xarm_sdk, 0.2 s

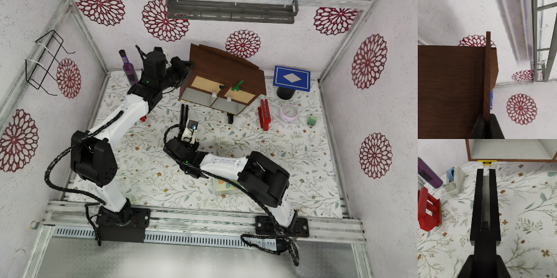R 323 102 108, 87 23 -43, 3 -91 -41, 20. L 506 74 311, 79 -55 -25, 1 -40 91, 6. Camera -122 -21 935, 46 1 -89, 5 -100 1
right.set_servo_cartesian([323.1, 102.1, 108.3, -136.3, -53.3, -35.5])
right.set_gripper_position(180)
left.set_servo_cartesian([506.2, 74.0, 311.5, 105.6, -18.3, 50.1])
left.set_gripper_position(55)

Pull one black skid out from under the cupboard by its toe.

right.set_servo_cartesian([330.1, 101.4, 91.5, -140.0, -55.8, -32.0])
right.set_gripper_position(60)
left.set_servo_cartesian([506.4, 74.2, 311.4, 105.6, -18.2, 50.2])
left.set_gripper_position(0)
